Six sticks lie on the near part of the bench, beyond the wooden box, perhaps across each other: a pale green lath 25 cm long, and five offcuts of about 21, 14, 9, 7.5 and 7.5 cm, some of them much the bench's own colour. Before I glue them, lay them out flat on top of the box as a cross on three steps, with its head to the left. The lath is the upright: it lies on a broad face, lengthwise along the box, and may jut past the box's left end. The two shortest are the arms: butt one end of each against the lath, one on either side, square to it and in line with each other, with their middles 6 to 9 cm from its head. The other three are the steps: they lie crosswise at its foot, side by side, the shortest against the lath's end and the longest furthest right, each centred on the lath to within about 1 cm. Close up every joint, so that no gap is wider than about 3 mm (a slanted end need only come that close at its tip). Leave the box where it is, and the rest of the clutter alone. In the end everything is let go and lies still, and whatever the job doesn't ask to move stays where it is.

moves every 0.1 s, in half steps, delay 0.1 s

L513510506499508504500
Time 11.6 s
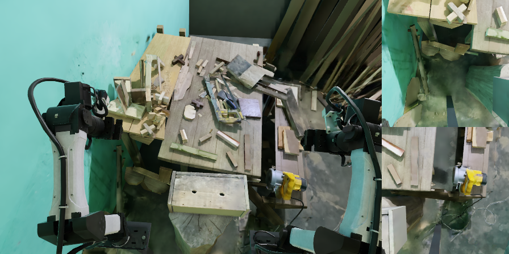C556 R603660338505587549599502487092 L434661358505587550600498494092

L524522513497514508500
L541538520494526515500
L550548527493532521500
L535536521494526517500
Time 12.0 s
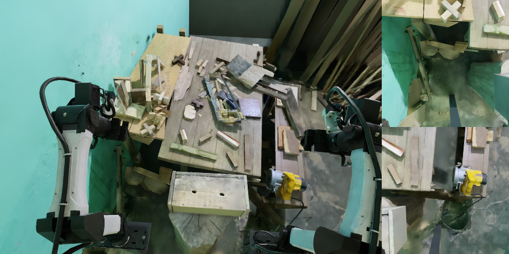C556 R603660338505587549599502487092 L440665360506588547599501485092

L533538522495526519500
L540540525495530521500
L537536521495528519500
L538542523493530519500
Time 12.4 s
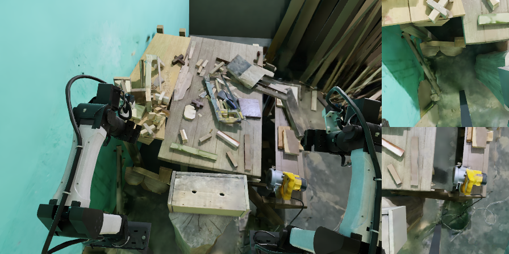C556 R603660338505587549599502487092 L448673363506590543595508469092

L542542526495534521500
L535536521496528517500
L540542523494530517500
L544542526495534519500
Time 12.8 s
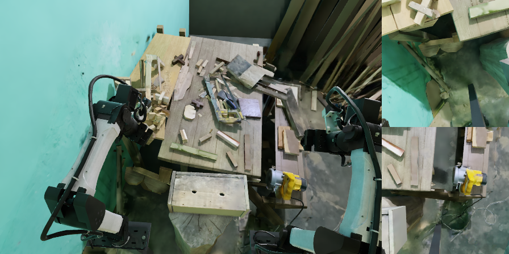C556 R603660338505587549599502487092 L456680366506592538588514454092

L540536523494530517500
L540542523492532517493
L544542528494536517493
L540534525496532513500
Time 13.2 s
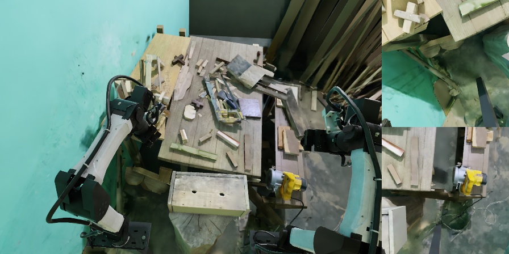C556 R603660338505587549599502487092 L465689370504595532576518438085

L544536526496534513500
L549534531498538514500
L544526528500534512500
L547526534499536510493
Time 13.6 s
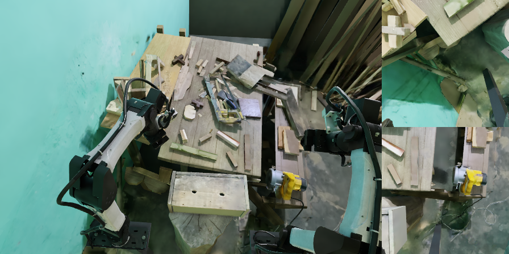C556 R603660338505587549599502487092 L471697371503596526564518426085

L554522541501538510493
L548514538501534508500
L551524535499536508500
L556526541499540508500
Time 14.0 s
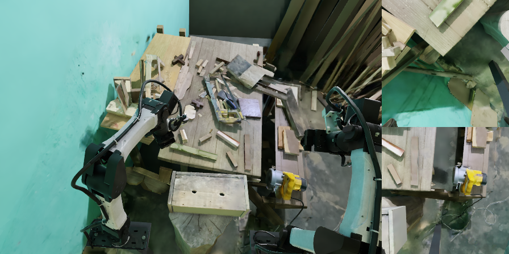C556 R603660338505587549599502487092 L478704374502598521549518415079

L551518535501534506500
L553526535499538508493
L558526540499540508493
L551520535501534506500
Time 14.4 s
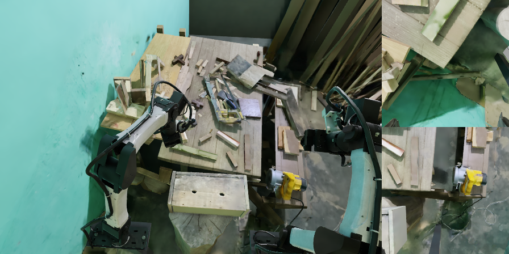C556 R603660338505587549599502487092 L486711377501598518533516407074

L553528531497538506500
L557530534495542507500
L551522533497536505500
L552532527495538505495
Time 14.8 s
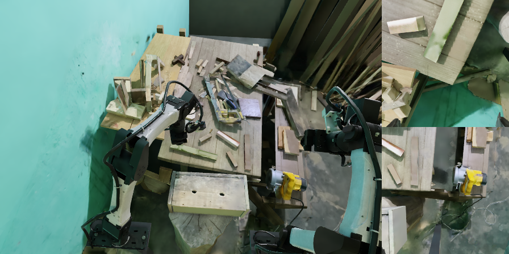C556 R603660338505587549599502487092 L494717381500599515515514402073

L554530527494538503495
L555526529496536501500
L549526521494532501500
L543518518496528499500
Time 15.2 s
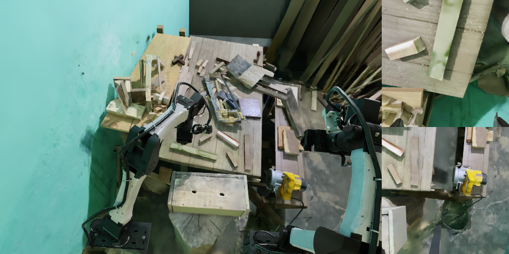C556 R603660338505587549599502487092 L500724384498599510498510401068

L541514518498526498500
L536512513497522496500
L534510511495520497500
L527506508495516497500
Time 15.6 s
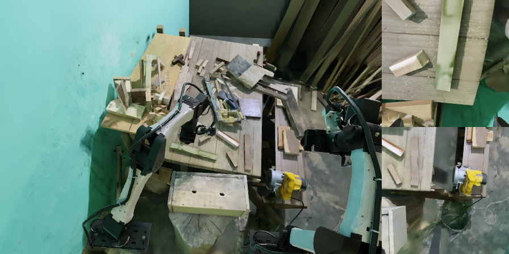C556 R603660338505587549599502487092 L504727386498600508487508401068

L527506508497514496500
L527506506497512496500
L529508506497512496500
L529510506497512496500
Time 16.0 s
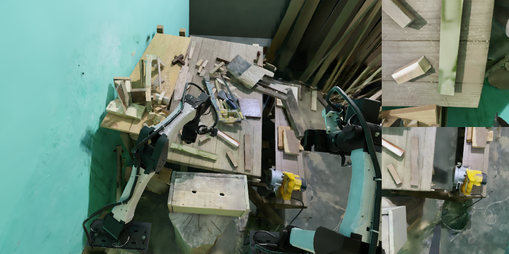C556 R603660338505587549599502487092 L506728387497600507482506402068

L523506505497510496500
L518502501499508494500
L516498502499506494500
L514498498499504496500
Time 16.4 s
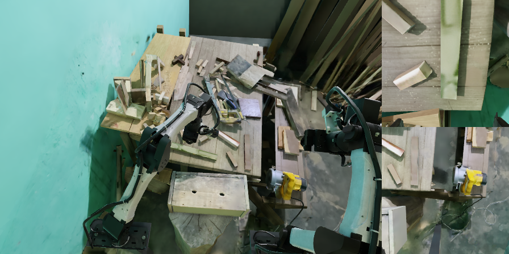C556 R603660338505587549599502487092 L507730387497600506478505403068

L514498498
L514498500
L512498498
L508498501
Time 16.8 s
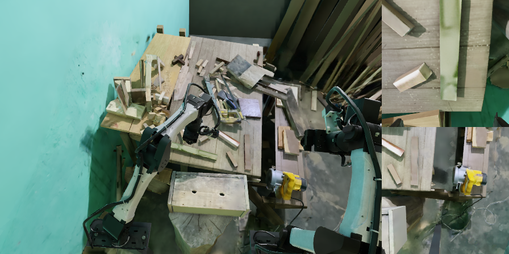C556 R603660338505587549599502487092 L508730387498600506477505403068

L504498501
L503498504
L503498504
hold
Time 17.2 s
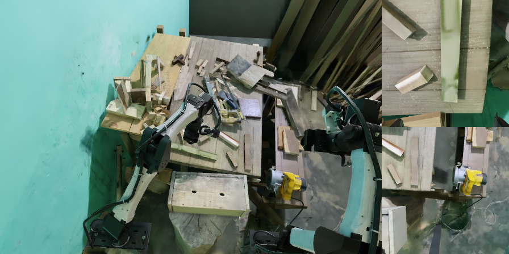C556 R603660338505587549599502487092 L509729387499600506477506403068

L498504498
L498506498
L498504498
L498504498
L498504498
hold
L498504498
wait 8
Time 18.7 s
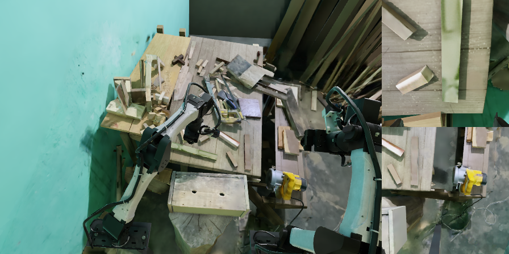C556 R603660338505587549599502487092 L509729387499600506477505403068

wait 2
L502520502498500500500
L506542501
L508568499494500503500
L507584495493500505500
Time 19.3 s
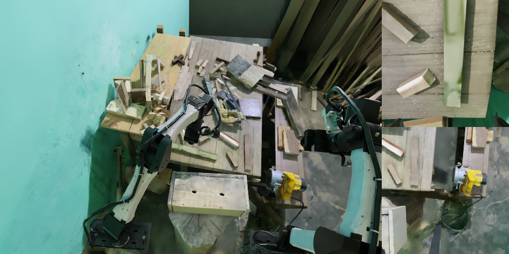C556 R603660338505587549599502487092 L509733388499600506477506403068

L509576495492500503500
L510574497494500503500
L510572499496500503500
L510572499496500503500
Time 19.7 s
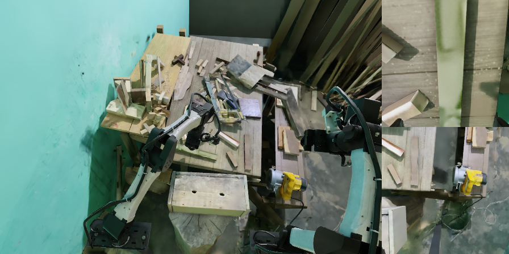C556 R603660338505587549599502487092 L510747388497600503476502403068

L505552495
L502542498
L505532503
L503532504
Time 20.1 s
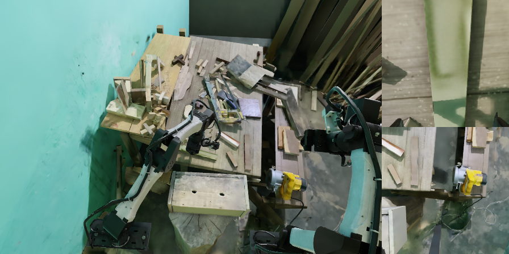C556 R603660338505587549599502487092 L511757387496600501475500403068

L498536498
L497532496
L498522498
L498514500
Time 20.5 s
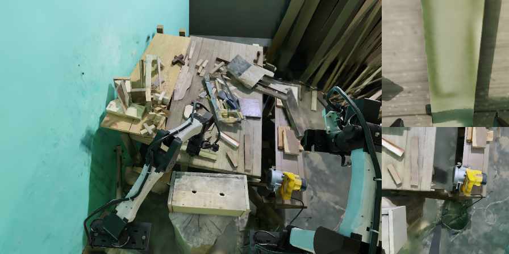C556 R603660338505587549599502487092 L511762387496600501475500403068

L498514500
L498516500
L498520500
L496518499
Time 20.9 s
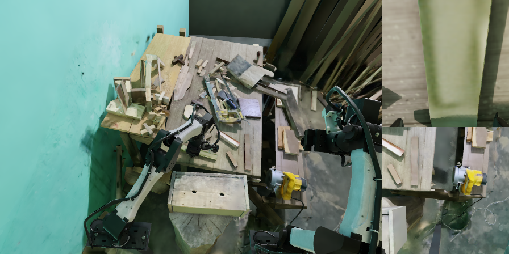C556 R603660338505587549599502487092 L511765388496600501475500403068

L498512500
L498504500
hold
hold
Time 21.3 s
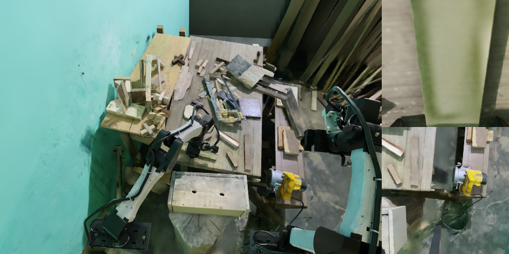C556 R603660338505587549599502487092 L511766387496600501475500403068

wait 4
L498502502498498500460
L500502500498498500460
L503502504500498500470
L503502504502498500485
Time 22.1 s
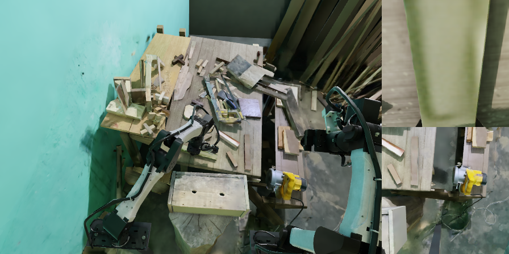C556 R603660338505587549599502487092 L511766387496600500475499403033

L501502504502498500485
L501502504502498500485
R489520510496496499500 L501478504
R476540517494494499500 L501454504504500497490
R467562527490492497500 L502428502
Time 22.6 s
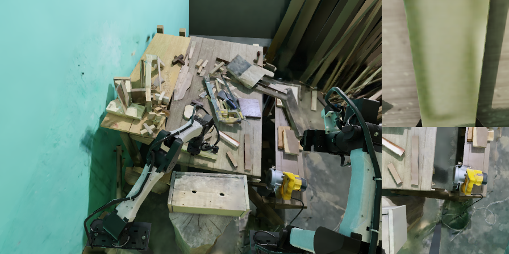C556 R603661339504588548599502488092 L511766387496600500476499403033

R464570529488492498500 L504402501507500495490
R464572531488494498500 L504376501509500493490
R478550519490498497500 L507382509511502492490
R478550519490498497500 L510376499513500490490
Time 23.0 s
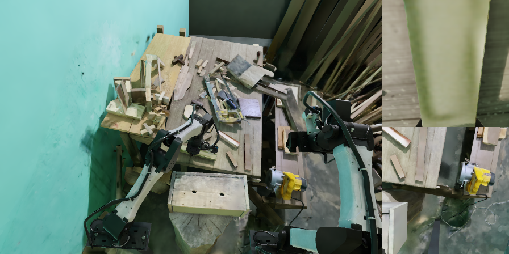C556 R596672344501590543600501496092 L510762385495600498477497403032

R473554524492496497500 L505378479509498491490
R464568529488494498500 L503374465507496493490
R473556522488496500500 L509386475509498491490
R473554522490498499494 L511388466509498491490
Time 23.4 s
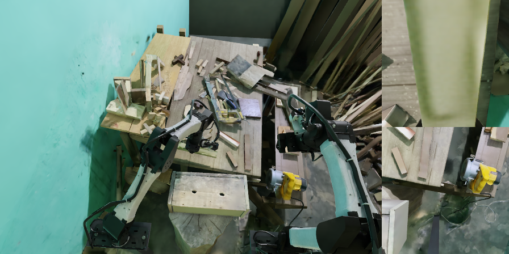C556 R592681348500593537600499501092 L509751382495600499479499402032

R469558527492496499494 L506392455505498491490
R462570530490492497500 L503388447505496491490
R473558520490496497500 L506398459507498489490
R473556520490496497494 L504400455507496489490
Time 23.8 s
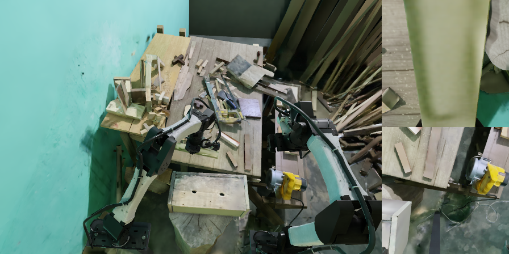C556 R586692353499595531600499507087 L509740375496600500481499402032

R471558526490494499494 L500404443505496491490
R464572529488492500500 L498404432503496492490
R472560518488494500500 L502412445505496491490
R468556519490494499494 L502422439505496489490
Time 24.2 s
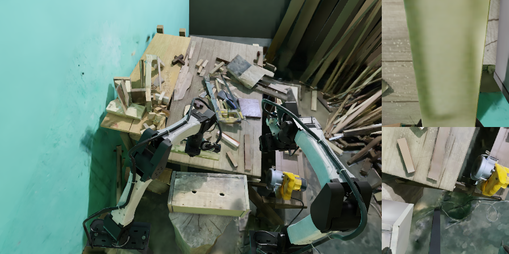C556 R582700357498596527599499511082 L509733368497600499483499401032

R465558525492494499494 L494430430503494490490
R458570530490490499500 L492432416503494490490
R471556520490494499500 L501436437505496489490
R471554522490494501493 L501444437507496489490
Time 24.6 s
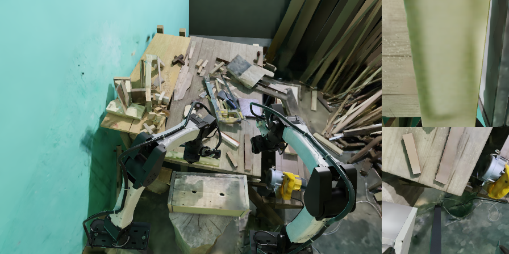C556 R577710360497598521599499517076 L507728357497600497486497401032

R464554531492492503493 L496456430505494489490
R455562539492488503500 L492462412503494490490
R463542536496490503500 L499460434505496489490
R461536540499490504494 L499464434505494489490
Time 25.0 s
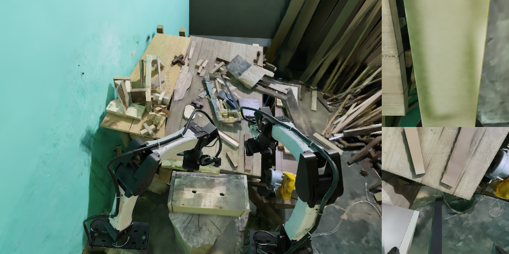C556 R573721363498599512598500521070 L507727346498600497488497401032

R456540547499488506494 L494474430505494489490
R448554550497486506500 L490478415503494490490
R459544536497488505500 L495474434503494490490
R460538534497490505500 L498488456503494490490
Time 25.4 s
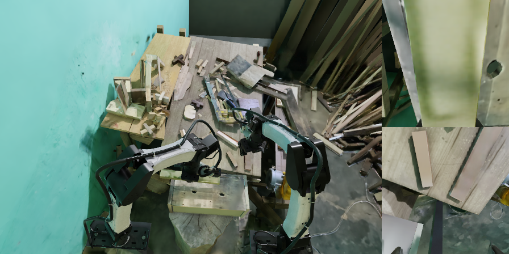C556 R568730367496600507597501526065 L506727335499600497491497400032

R463528538499490506500 L498504472503496490490
R463530538499490506500 L494512473503498494490
R466528529499492506500 L494506475501500494490
R469522525499492506500 L497500480503500494490
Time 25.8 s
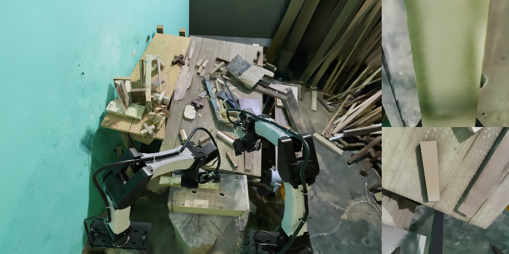C556 R564737371495600504595503530065 L506732331500600497493497400032

R473514522501494506500 L498494484503500494490
R477510521503494506500 L498492486503502494490
R478510519501496504500 L499492490503502494490
R477510521501496504500 L499494492503502494490
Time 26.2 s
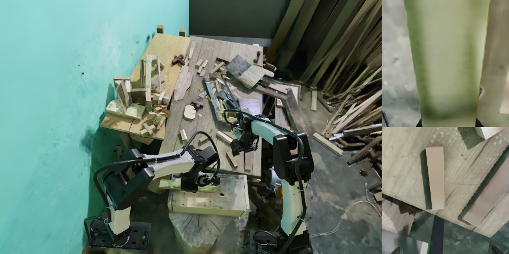C556 R562740373495600502595504532065 L505734330501600498494498400032

R477510521501496504500 L499496492501502494490
R478510517501494504500 L497498492501504496490
R480508515501496504500 L497496490
R483504510 L497494490
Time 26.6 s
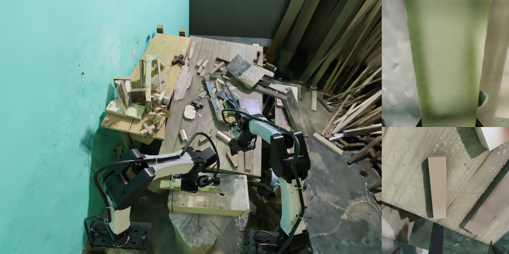C556 R561742375494600502594505533065 L506736330502600499495499400032

R485500510 L497492490
R485498510 L497492490
R485498510 L495492491
R485498510 L497492490
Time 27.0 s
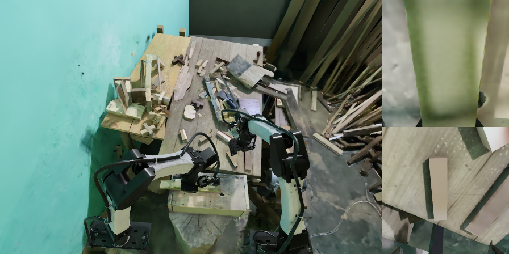C556 R560743375494600502594505533065 L506736330502600499495499400032

R489500506 L495492491
R492500503 L495492491
L497492494
L502492498
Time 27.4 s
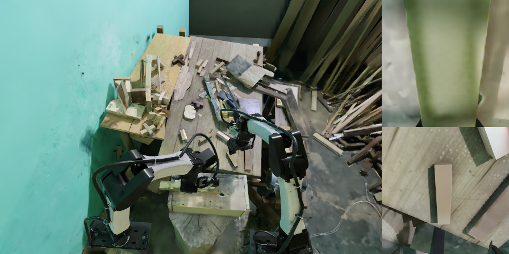C556 R559743376493600502594506534065 L505736329503600499494499400032

L502492502
L502492502
L503494504
L502496502
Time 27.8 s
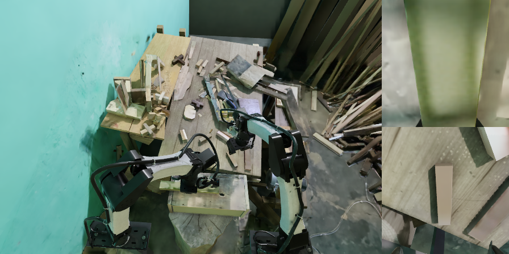C556 R559743376493600502594506534065 L506735329503600499493499400032

hold
hold
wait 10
L500498502500498498526
L502498502500500498526
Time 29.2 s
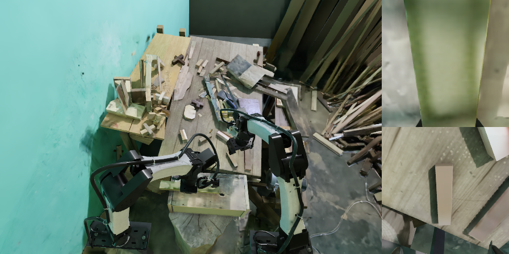C556 R559743376493600502594506534065 L506735329503600499493499400036

L500500502500500498518
hold
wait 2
L498476500
L498450498
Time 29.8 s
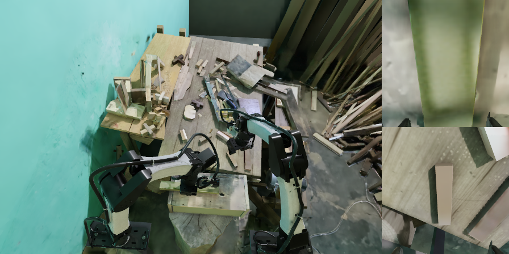C556 R559743376493600502594506534065 L506735328504600498493499400057

L504426516504492499500
L515412534507484495500
L513432537507484495500
L503464552508470497500
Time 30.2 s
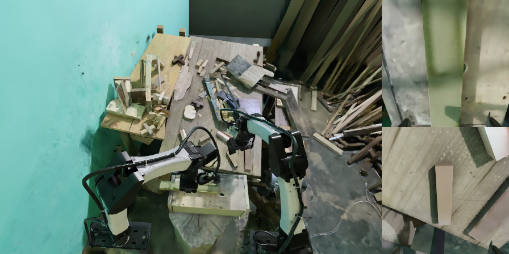C556 R559743376493600502594506534065 L506724329503600498495498400057

L497488565508460501500
L495498577509450505500
L493508582507446507500
L489516580505444509500
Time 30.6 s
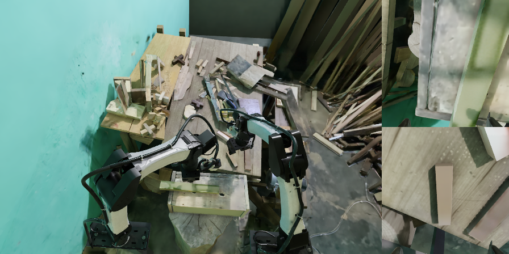C556 R559743376493600502594506534065 L507719339506600503514502401057

L487516581507442509500
L487516583507442509500
L487516583507442509500
L487520583509442507500
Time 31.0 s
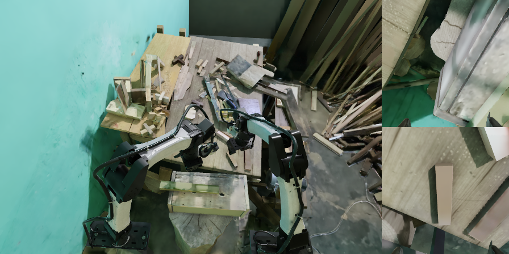C556 R559743376493600502594506534065 L506719352504600506541504409057

L485524581509442507500
L485528579509442507505
L485530579509442507505
L485536577509442507500
